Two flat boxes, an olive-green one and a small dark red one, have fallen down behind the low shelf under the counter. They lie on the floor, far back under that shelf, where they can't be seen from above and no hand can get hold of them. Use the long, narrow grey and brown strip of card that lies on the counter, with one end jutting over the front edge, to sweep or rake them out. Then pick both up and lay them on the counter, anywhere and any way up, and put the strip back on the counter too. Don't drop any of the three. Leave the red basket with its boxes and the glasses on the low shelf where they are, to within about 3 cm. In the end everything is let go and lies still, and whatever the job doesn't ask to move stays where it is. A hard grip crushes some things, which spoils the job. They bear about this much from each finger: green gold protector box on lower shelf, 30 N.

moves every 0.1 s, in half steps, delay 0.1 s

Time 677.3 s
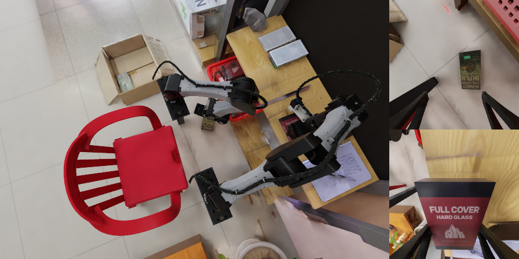C578 R607685286490599501594509534074 L513768334494591542594519473093

R525544501500500494500 L511564497509490471500
R520542498 L513560498508492473500
R516542497 L511562499508492473500
R515538498 L510558501508492475500
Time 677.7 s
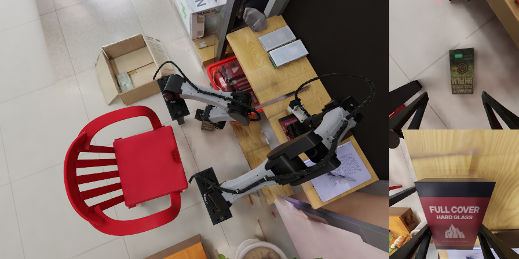C578 R608691286490600501594509534074 L516779331506591541597504476093

R515534498 L510556503507494477500
R513528498 L499534510509494486500
R512520495 L495526511508494488500
R512520495 L494524513508496488500
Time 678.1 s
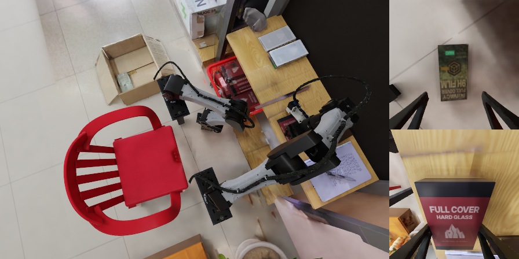C578 R608693287491600502594508534074 L521787329516590540597492478093

R512518495 L490528512507496490500
R512518495 L483524516509496492500
R510518495 L483520516510496495500
R512518495 L485516514509498497500
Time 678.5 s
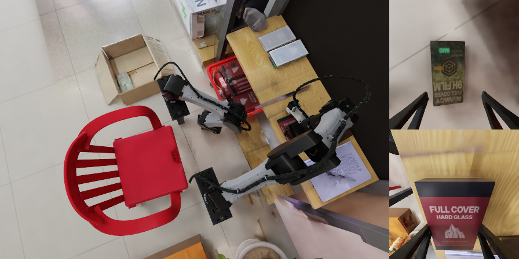C578 R608693287491600502594508534074 L523792327523589539597485479093

R512518495 L485516516509498497500
R512518495 L481516519509498499500
R512518495 L477516520511498499500
R512518495 L475510521510498501500
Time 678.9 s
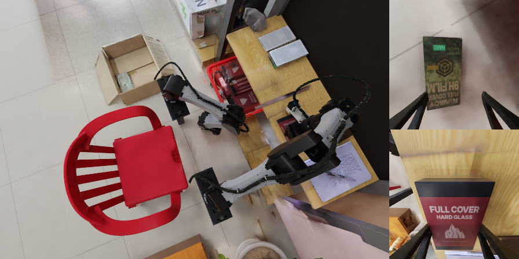C578 R608693287491600502594508534074 L524795326526589538596481479093

R512518495 L475506521512498502500
R512518495 L475502521511498504500
R512518495 L474502523511498505500
R512518495 L471502525511498505500
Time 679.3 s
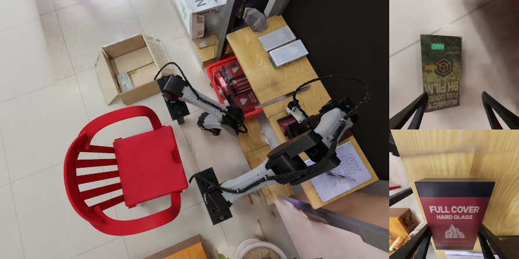C578 R608693287491600502594508534074 L525796326528588538596479479093

R512518495 L470502524511498505500
R512518495 L473502521511498505500
R512518495 L479500514507498504500
R512518495 L487498509505500504500
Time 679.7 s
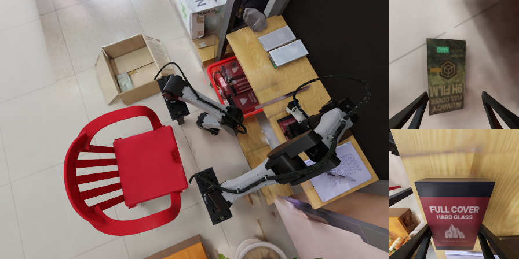C578 R608693287491600502594508534074 L522796328526587541596481479093

R512518495 L492498506
R512518495 L492498504
R512518495 L493500502
R512518495 L496500501
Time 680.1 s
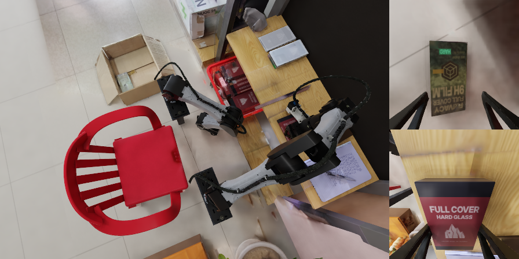C578 R608693287491600502594508534074 L521796329526587543596482479093

R512518495
R512518495
R512518495
R512518495 L497504503
R512518495 L496508507
R512518495 L493512510
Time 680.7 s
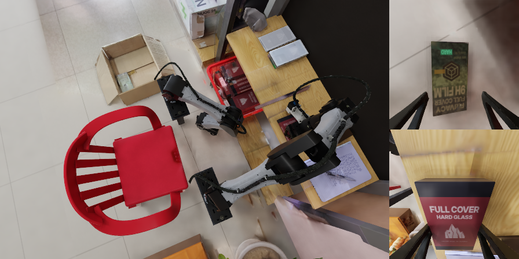C578 R608693287491600502594508534074 L520796329525587543596483479093

R512518495 L497514510
R512518495 L505516506499504497500
R512518495 L513518504497504495500
R512518495 L519518500495504494500
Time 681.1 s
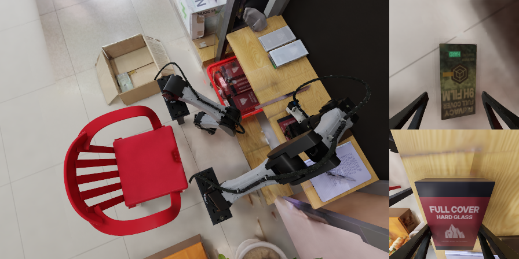C578 R608693287491600502594508534074 L517798332523587544596485478093

R512518495 L520520498495502494500
R512518495 L521520494495502494500
R512518495 L521516492495502494500
R512518495 L519516493
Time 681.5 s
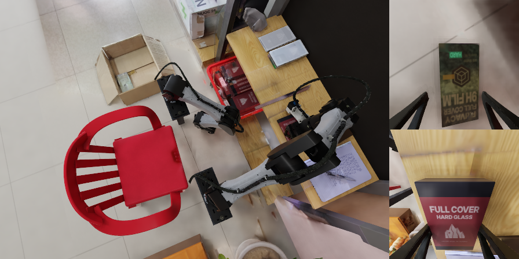C578 R608693287491600502594508534074 L517800332524587543596484477093

R512518495 L517518493
R512518495 L516520495
R512518495 L516516495
R512518495 L519512493
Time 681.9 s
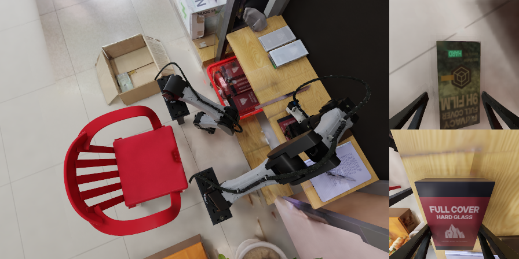C578 R608693287491600502594508534074 L518803332525587543596483477093

R512518495 L525510493497500501500
R512518495 L527510494
R512518495 L527512494500500508500
R512518495 L528512492500500513500
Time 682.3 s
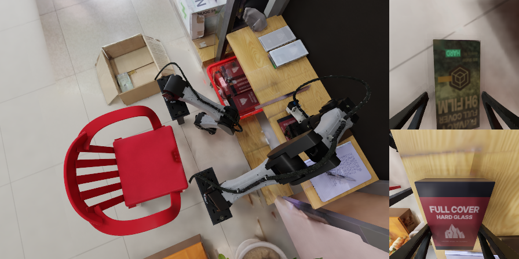C578 R608693287491600502594508534074 L519804332524587544596485477093

R512518495 L526510491499500510500
R512518495 L524510491500500515500
R512518495 L524512489498500518500
R512518495 L528514486499500523500
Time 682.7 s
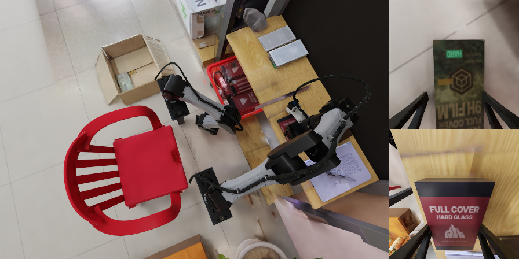C578 R608693287491600502594508534074 L519805332518587547597492477093

R512518495 L500500500500500500500
R512518495 L500500500500500500500
R512518495 L491498503
R512518495
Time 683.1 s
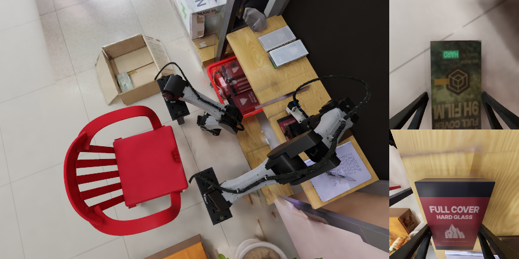C578 R608693287491600502594508534074 L520805333516586548597494477093

R512518495 L509502499
R512518495 L509502499
R512518495 L512502495
R512518495 L516500495
R512518495 L516500495
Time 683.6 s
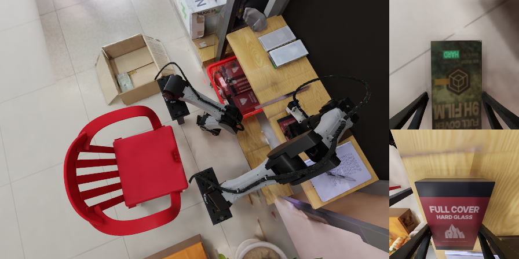C578 R608693287491600502594508534074 L521805332517586548597494477093

R512518495 L516500495
R512518495 L516506495497500503500
R512518495 L514510496495500509500
R512518495 L509514499493500515500
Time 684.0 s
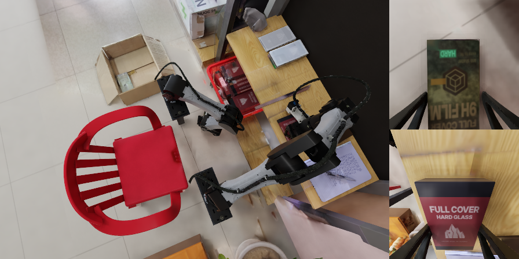C578 R608693287491600502594508534074 L522806332516586548597494478093

R512518495 L503516499493502523500
R512518495 L499512496492502519500
R512518495 L497508495494504513500
R512518495 L495504494495504509500
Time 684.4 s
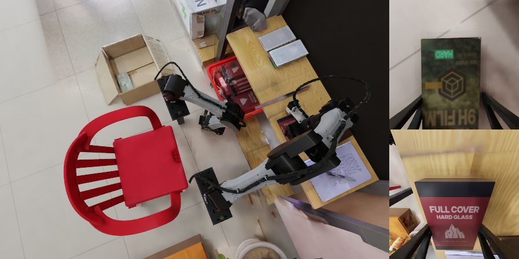C578 R608693287491600502594508534074 L523807332510588547598500478093

R512518495 L499502496496502505500
R512518495 L502502494496500505500
R512518495 L502502494
R512518495 L504500495
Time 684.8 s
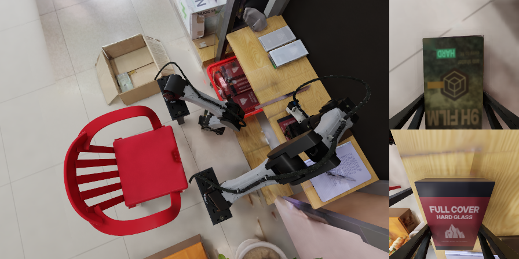C578 R608693287491600502594508534074 L522808332508588547597503477093

R512518495 L503500497
R512518495 L505498497
R512518495 L507498498
R512518495 L507498498
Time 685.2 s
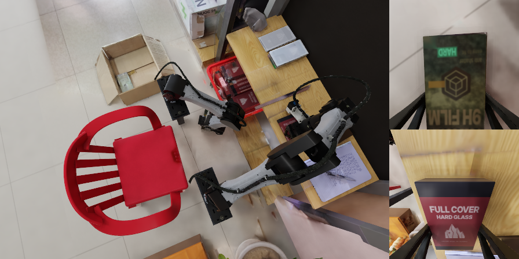C578 R608693287491600502594508534074 L521808332507589546597504477093

R512518495 L509498499
R512518495 L509498499
R512518495 L507498498
R512518495 L507498498
R512518495 L507498498
R512518495 L507498498
R512518495 L507498498
R512518495 L504498499
R512518495
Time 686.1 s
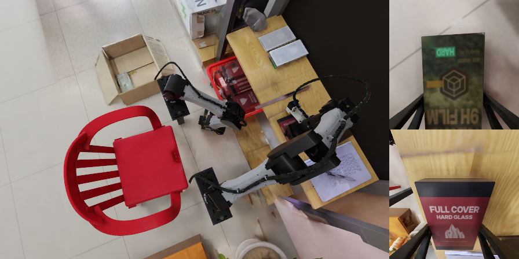C578 R608693287491600502594508534074 L522808332508589545597503477093

R512518495
R512518495
R512518495
R505512497501500498520 L500500500501500498495
R498506499499500502520 L500500500501500498495
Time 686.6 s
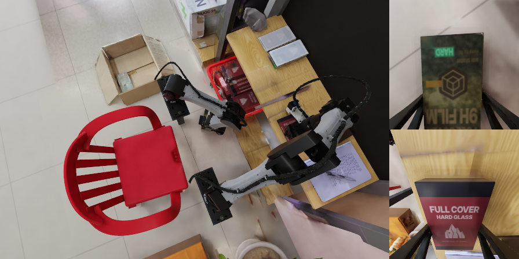C578 R608693287491600502594508534081 L522808332508589545597503477091

R499502497499500502512 L500500500500500500494
R501498498 L500500500500500500494
R502492501 L500500500501500498494
R502484501 L500500500501500498494
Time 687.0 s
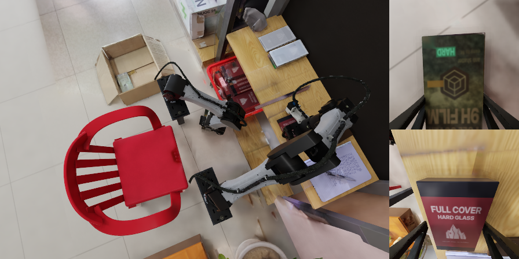C578 R608693286490599501594509534092 L522808332508589545597503477083

R504476501 L500500500500500500494
R505470504 L498500499500500500495
R505460504 L490474499500500500495
R506452502 L480448496500498500495
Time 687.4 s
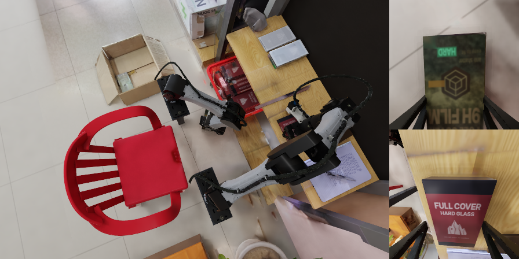C578 R608691286489599501594510534092 L522807332508589545597503477081

R504430501 L456424493503488505507
R502406501 L447418483503478505500
R502420501 L450420480504474508500
R497448497 L443420487505474512500
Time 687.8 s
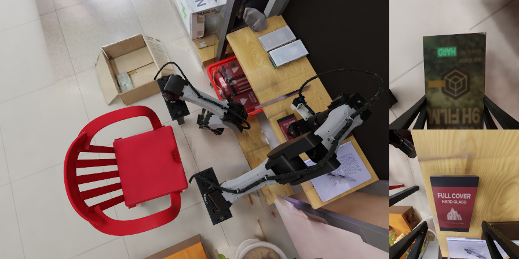C578 R610681288491600502594508534092 L516794330504588547598505482081

R490476491 L445434495505476516500
R494482494 L444430499506480521500
R501482498 L445424502507484525500
R502482501 L447424502507488525500
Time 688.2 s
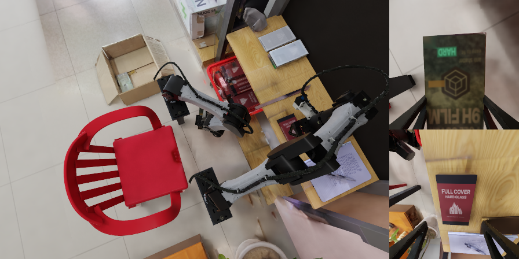C578 R608680286488599500594511534092 L512782328496587548599510491081

R504482501 L451418502506490527500
R504484501 L451416502506492529500
R506484502 L450420505505494531500
R505484504 L450416505506494533500
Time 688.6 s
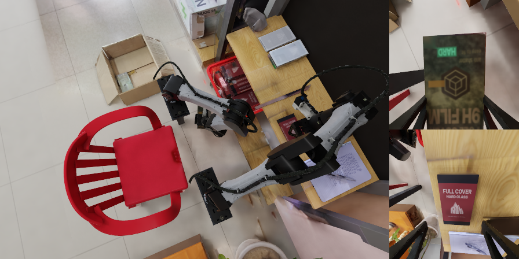C578 R608680286488599500593511534092 L510770326488587549598517494081

R506486502 L452412506506494533500
R504490501 L451414508506494533500
R502496501 L454408513506494533500
L454406515506494533500
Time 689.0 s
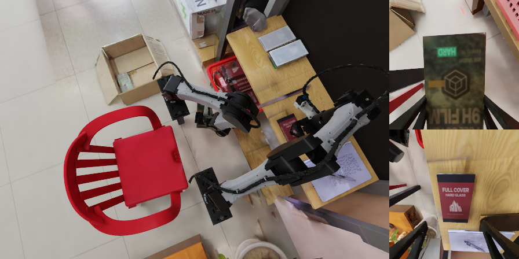C578 R608678286490599501594509534092 L510757325481585549597524496081

L453412517507494531500
L461408519508492530500
L468406522510492528500
L470410522511492526500
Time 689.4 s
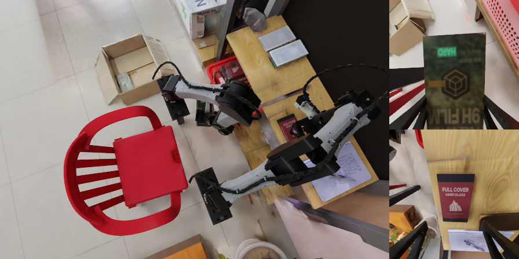C578 R608678286490599501594509534092 L510745325475583549596529499081

L480408523511496524500
L485406527512500523500
L487412529512502523500
L496410532513504519500
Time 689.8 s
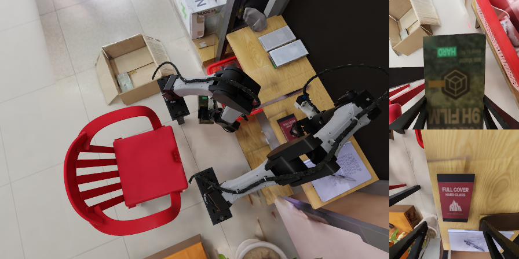C578 R608678286490599501594509534092 L513733326472582549595531502081

L499408535515504519500
L503414532514504517500
L514412529512504514500
L515412532512502514500
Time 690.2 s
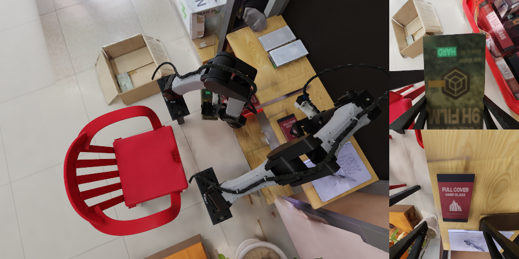C578 R608678286490599502594509534092 L517722329472581552595531503081

L517412533512500514500
L520410536511496512500
L520410538509494511500
L522408538507490511500
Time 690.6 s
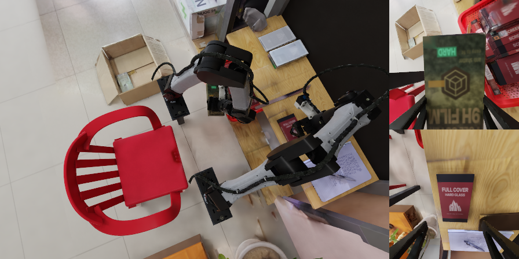C578 R608678287490599502594509534092 L524711332472580552595529507081

L509428530507494513500
L509430530505494512500
L511426533504494514500
L522416538501490509500
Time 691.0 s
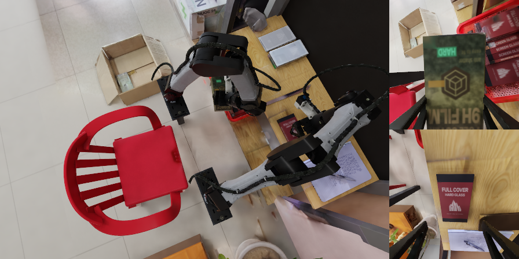C578 R608678287490600502594509534092 L529702335469580551595529512081

L516430530501492509500
L515430532502494507500
L517430534501492509500
L529422541498490506500
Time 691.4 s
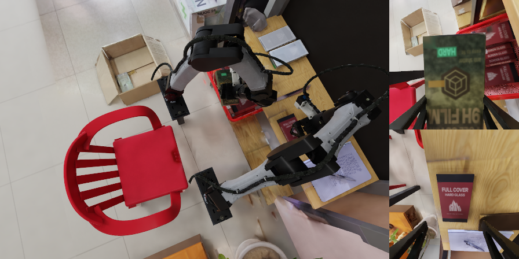C578 R608678287490600502594509534092 L536693339468582548595526518081

L520436531499492504500
L520442531499494504500
L523446532499494504500
L542438540496490499500
